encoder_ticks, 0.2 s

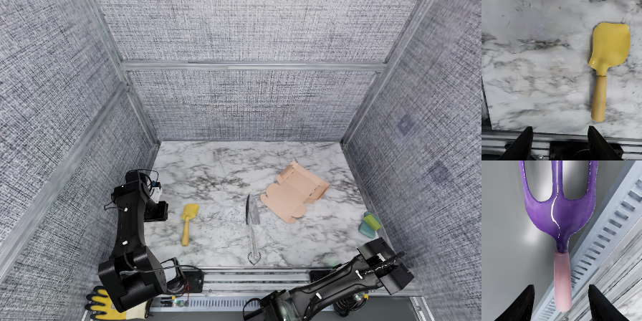R joints 111 95 62 -57 0 -5, -101 -43 55, 0 0 -100, 90 43 0, 55. L joints 24 72 60 -71 2 19, 201 383 134, 12 1 -99, 6 -100 0, 55. Camera -126 64 882, 63 -1 -77, -1 -100 0
3312,3124,2755,1398,2044,1993,55,2316,2867,2726,1236,2074,2266,55

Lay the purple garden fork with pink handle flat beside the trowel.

3317,3125,2751,1403,2044,1976,56,2316,2867,2726,1236,2074,2266,56
